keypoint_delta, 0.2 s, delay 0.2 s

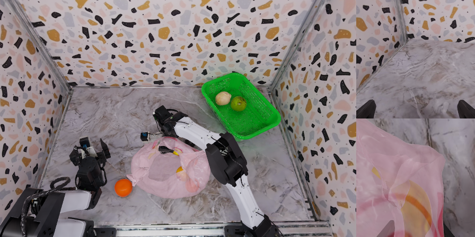R -56 892 443, -28 96 2, 1 -1 100, 50. L -356 802 408, -39 18 90, 92 9 38, 94. Camera 924, 1 83 56, 100 -1 0

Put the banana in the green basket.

R496520500506500494506503494 L500500500
